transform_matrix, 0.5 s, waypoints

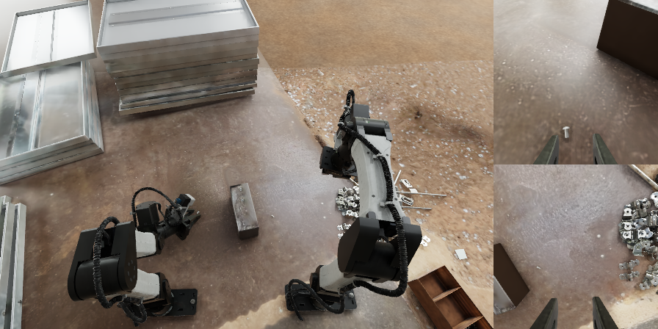R 305 -272 233, 22 6 -97, -25 -96 -12, 29. L 272 158 33, 60 -60 -52, -68 -73 6, 29. Camera -105 -18 881, 57 -1 -82, -3 -100 0
right matrix: 0.942 -0.253 0.219 0.305 -0.272 -0.960 0.063 -0.272 0.194 -0.119 -0.974 0.233; gripper: 0.029
left matrix: 0.420 -0.677 0.605 0.272 -0.317 -0.734 -0.601 0.158 0.851 0.060 -0.522 0.033; gripper: 0.029

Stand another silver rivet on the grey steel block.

right matrix: 0.935 -0.249 0.253 0.305 -0.267 -0.963 0.037 -0.276 0.234 -0.102 -0.967 0.242; gripper: 0.030
left matrix: 0.399 -0.688 0.606 0.279 -0.365 -0.726 -0.583 0.159 0.841 0.011 -0.540 0.030; gripper: 0.030
